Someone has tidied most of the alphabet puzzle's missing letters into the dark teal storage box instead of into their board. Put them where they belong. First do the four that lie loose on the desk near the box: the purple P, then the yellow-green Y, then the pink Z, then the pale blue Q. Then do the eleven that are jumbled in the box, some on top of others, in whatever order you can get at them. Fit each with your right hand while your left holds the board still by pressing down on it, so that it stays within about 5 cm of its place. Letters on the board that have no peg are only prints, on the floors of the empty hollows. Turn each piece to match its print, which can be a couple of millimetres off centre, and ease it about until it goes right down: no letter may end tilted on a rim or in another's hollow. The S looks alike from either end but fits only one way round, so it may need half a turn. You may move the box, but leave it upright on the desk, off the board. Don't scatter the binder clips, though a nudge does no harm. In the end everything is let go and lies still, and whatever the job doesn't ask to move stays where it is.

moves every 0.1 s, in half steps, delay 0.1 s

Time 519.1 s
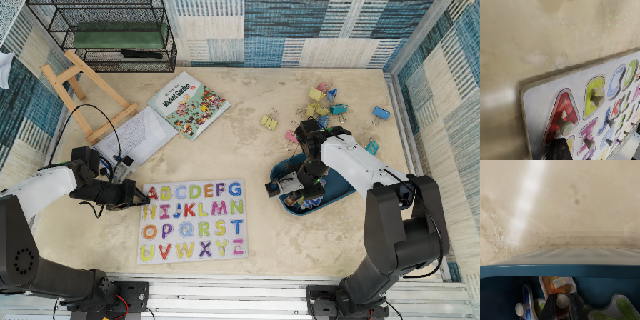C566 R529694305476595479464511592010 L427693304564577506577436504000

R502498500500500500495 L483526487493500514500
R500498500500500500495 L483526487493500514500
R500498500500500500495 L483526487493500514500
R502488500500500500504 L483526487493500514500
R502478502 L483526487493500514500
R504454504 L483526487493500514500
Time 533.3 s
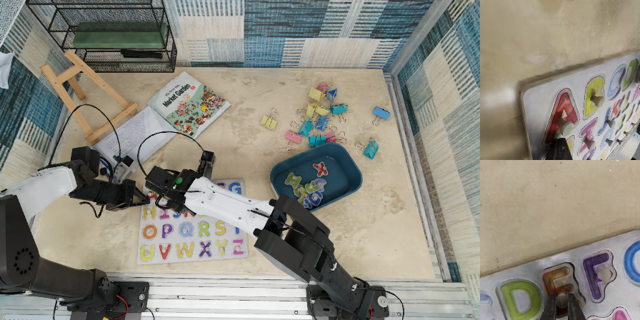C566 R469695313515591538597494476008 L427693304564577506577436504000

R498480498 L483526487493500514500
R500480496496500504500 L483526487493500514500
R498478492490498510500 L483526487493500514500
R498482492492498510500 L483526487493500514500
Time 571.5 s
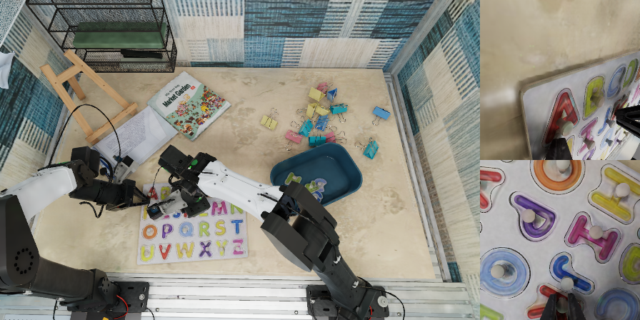C566 R451695296461591484448493585008 L427693304564577506577436504000

R498504496 L483526487493500514500
R498504496 L483526487493500514500
R498504496 L483526487493500514500
R498504496 L483526487493500514500
R498504496 L483526487493500514500
R498504498494498502500 L483526487493500514500
R500504498492500504500 L483526487493500514500
R500506498488500507500 L483526487493500514500
R500506498488498509500 L483526487493500514500
R500506498488498509500 L483526487493500514500
R500508500490498508500 L483526487493500514500
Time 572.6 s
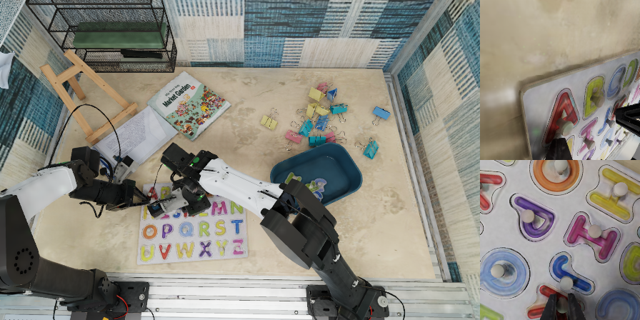C566 R451695296459589480449496586008 L427693304564577506577436504000

R502508500492498508500 L483526487493500514500
R502510502492498506500 L483526487493500514500
R502508500496498504500 L483526487493500514500
R502508500 L483526487493500514500
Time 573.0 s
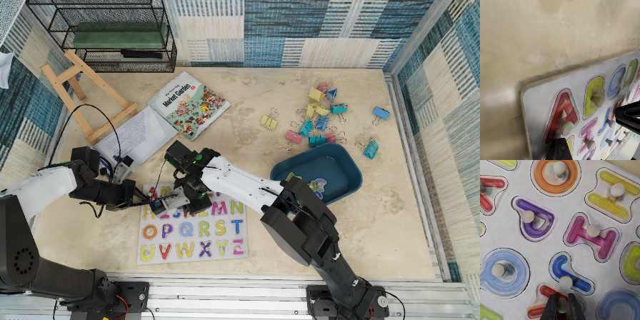C566 R451695296456587476449498586008 L427693304564577506577436504000

R502508500 L485526487493500514500
R502508500 L485526487493500514500
R502508500 L483526487493500514500
R502508500 L483526487493500514500
R502508500 L483526487493500514500
R502508500 L483526487493500514500
R502508500 L483526487493500514500
R502508500 L483526487493500514500
R502508500 L483526487493500514500
R502508500 L483526487493500514500
R502508500 L483526487493500514500
R502508500 L483526487493500514500
R502508500 L483526487493500514500
R500502500500498500521 L483526487493500514500
R500496500500500500521 L483526487493500514500
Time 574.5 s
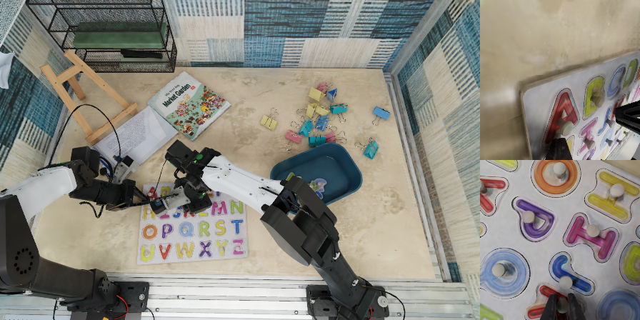C566 R451696296456586476449499586011 L427693304564577506577436504000

R500492502502500500514 L483526487493500514500
R497492512506500502500 L483526487493500514500
R497480512508500502500 L483526487493500514500
R497470512508500502500 L483526487493500514500
R497450512508500502500 L483526487493500514500
R495430514508500502500 L485526487493500514500
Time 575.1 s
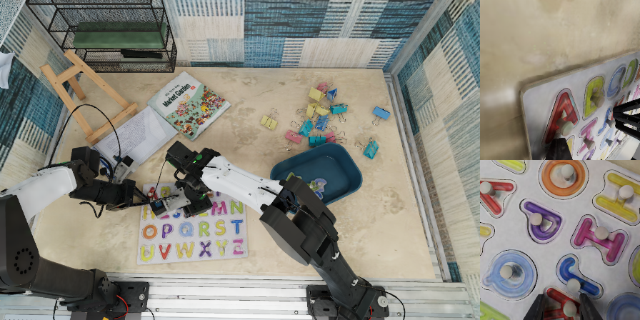C566 R451695294457586473449501586028 L427693304564577506577436504000

R499434516508502502500 L485526487493500514500
R507448520506504500500 L483526487493500514500
R515462517506504498500 L483526487493500514500
R513464517506504500500 L483526487493500514500
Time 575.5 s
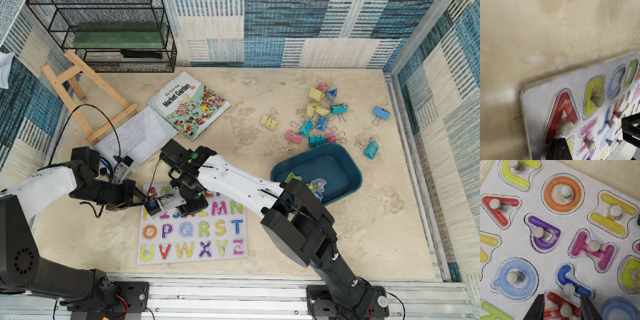C566 R449692294457586473448501585028 L427693304564577506577436504000

R509464520508504502500 L483526487493500514500
R507462522508504502500 L483526487493500514500
R507464522508504502500 L483526487493500514500
R503466518508504504500 L483526487493500514500
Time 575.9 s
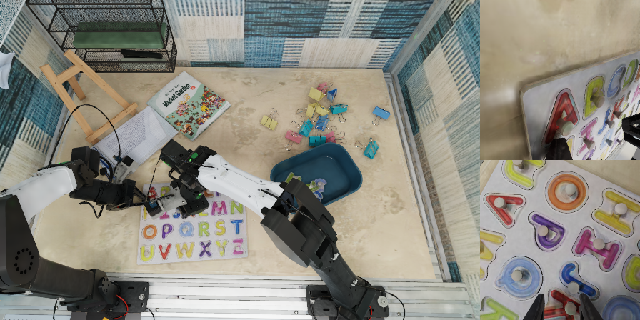C566 R450691293457586472448502585028 L427693304564577506577436504000

R505472514508502502500 L483526487493500514500
R505478512506502502500 L483526487493500514500
R502488508 L483526487493500514500
R500498506 L483526487493500514500
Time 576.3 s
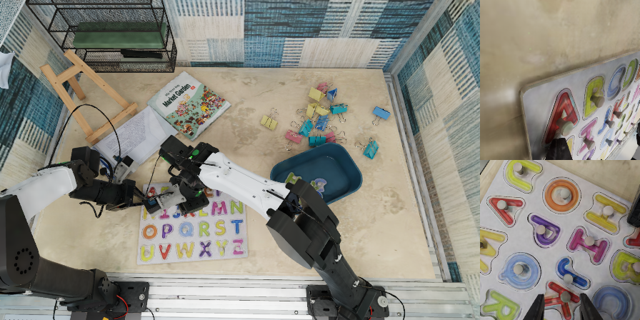C566 R450687295456586475448499586028 L427693304564577506577436504000

L483526487493500514500
L483526487493500514500
L483526487493500514500
L483526487493500514500
L483526487493500514500
R500504500 L483526487493500514500
R500504498 L483526487493500514500
R500504498 L485526487493500514500
R500504500 L483526487493500514500
R502488500500510500500 L483526487493500514500
R502470500500518500500 L483526487493500514500
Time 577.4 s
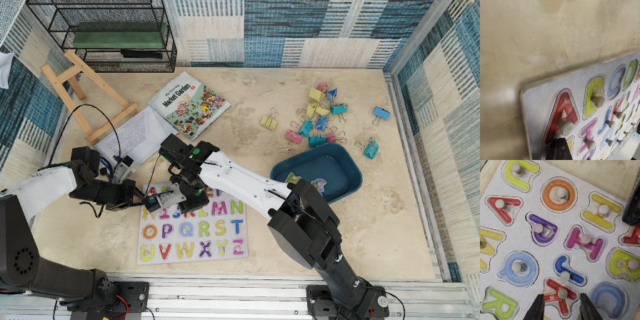C566 R450687295456586476449498586028 L427693304564577506577436504000

R508456500502534498500 L483526487493500514500
R512444501504544498500 L483526487493500514500
R520446503504552498500 L483526487493500514500
R524454507504556498500 L483526487493500514500
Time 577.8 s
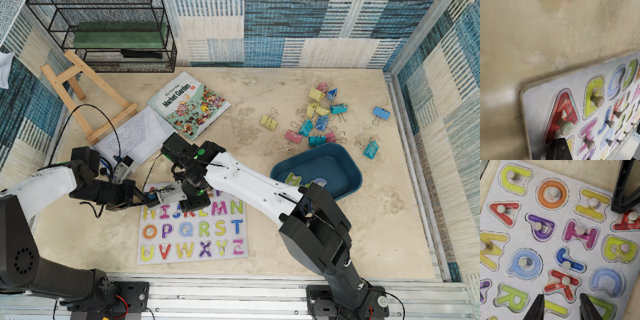C566 R452681296455587482462499593028 L427693304564577506577436504000

R530468509504558498500 L483526487493500514500
R532476509504560496500 L483526487493500514500
R535480512504560498500 L485526487493500514500
R533482515504560498500 L485526487493500514500
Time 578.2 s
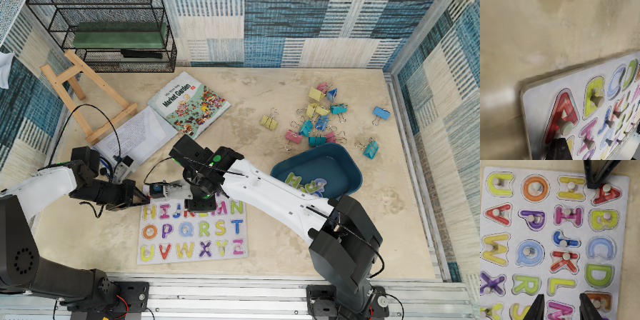C566 R459676297455589496489499599028 L427693304564577506577436504000

R537484514506560500500 L483526487493500514500
R537488516506560500500 L483526487493500514500
R539490514506560500500 L483526487493500514500
R537490516506560500500 L483526487493500514500
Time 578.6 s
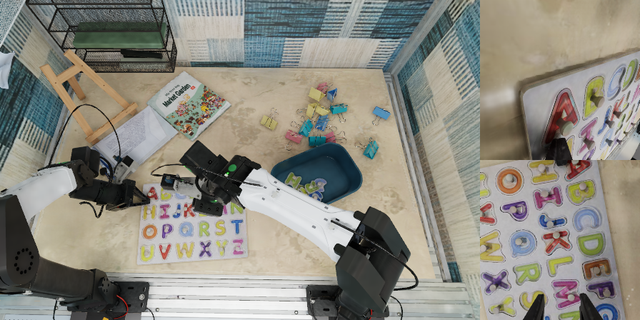C566 R466674299458590509517498599028 L427693304564577506577436504000

R539494518504560500500 L483526487493500514500
R541496518504560498500 L483526487493500514500
R543498516504560498500 L483526487493500514500
R545498516504560498500 L483526487493500514500
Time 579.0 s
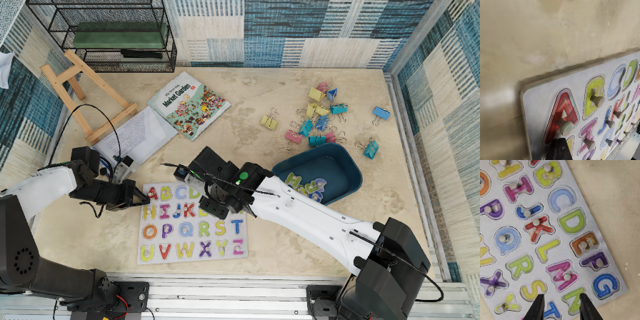C566 R473673301465591520543497590028 L427693304564577506577436504000

R549498516504560498500 L483526487493500514500
R549498516504560498500 L483526487493500514500
R553500514504560498500 L483526487493500514500
R555502514502562496500 L483526487493500514500
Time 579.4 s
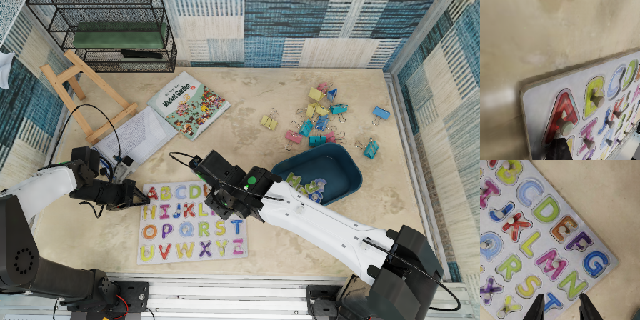C566 R479672303473592529566496575028 L427693304564577506577436504000

R557504513502562496500 L483526487493500514500
R559502513502562496500 L483526487493500514500
R561504511502562494500 L483526487493500514500
R563502511500562494500 L485526487493500514500
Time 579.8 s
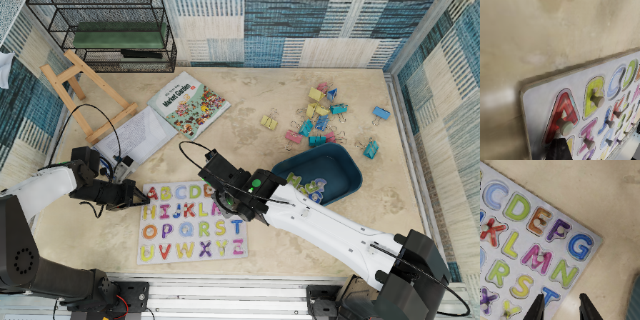C566 R486672304483592534584495555028 L427693304564577506577436504000

R565502513500562494500 L483526487493500514500
R565502515502562494500 L483526487493500514500
R563498515502562496500 L483526487493500514500
R563496515504562496500 L483526487493500514500
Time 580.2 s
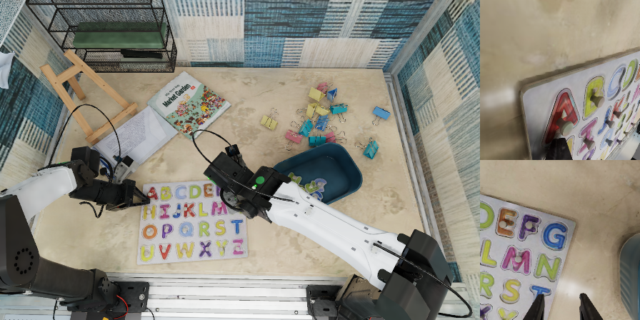C566 R495673306495594534595494530028 L427693304564577506577436504000

R563494515504562496500 L483526487493500514500
R561492515504562496500 L483526487493500514500
R559490517504562496500 L483526487493500514500
R559490517504562496500 L483526487493500514500
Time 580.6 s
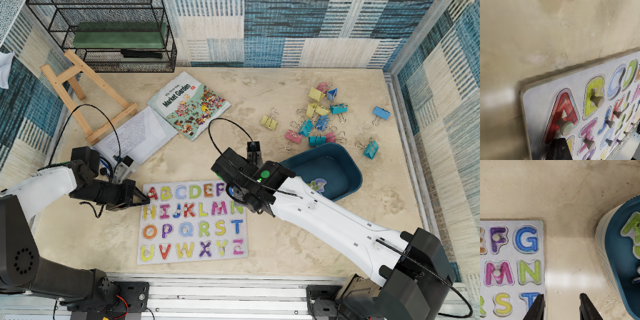C566 R503673307506594532600493501028 L427693304564577506577436504000

R559494517502560496500 L485526487493500514500
R561500515502560494500 L483526487493500514500
R561502513500560492500 L483526487493500514500
R561506513500560492500 L483526487493500514500
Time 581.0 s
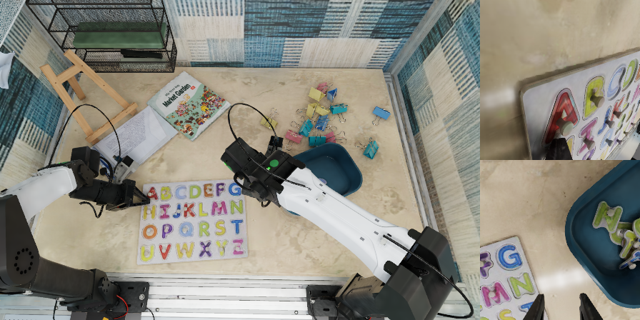C566 R511671309514595528596494473028 L427693304564577506577436504000

R561508511498558492500 L483526487493500514500
R563510511498558492500 L483526487493500514500
R560508509498558492500 L483526487493500514500
R558508509496558492500 L483526487493500514500
